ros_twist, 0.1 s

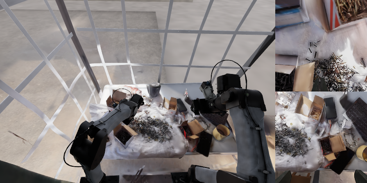R 270 -287 310, 44 2 -90, 3 -100 0, 92. L 342 106 107, 31 21 -93, 79 -59 13, 3. Camera -44 48 813, 66 -3 -75, -4 -100 0

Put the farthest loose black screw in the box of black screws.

right_twist: {linear: {x: 0.000, y: 0.000, z: 0.000}, angular: {x: 0.00, y: 0.00, z: 0.00}}
right_gripper: {position: 0.092}
left_twist: {linear: {x: -0.097, y: 0.031, z: -0.023}, angular: {x: -0.06, y: 0.20, z: -0.14}}
left_gripper: {position: 0.000}
